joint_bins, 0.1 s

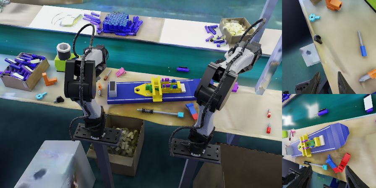R joints -29 81 72 -71 -35 -19, 281 -268 189, 41 43 -81, -2 -88 -48, 64. L joints 8 72 46 -61 -36 -53, 181 345 106, -4 59 -80, 87 -37 -31, 35. Camera -579 -89 970, 66 12 -74, 19 -98 0

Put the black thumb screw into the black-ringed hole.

128 128 128 128 128 128 174 137 138 121 144 120 110 97
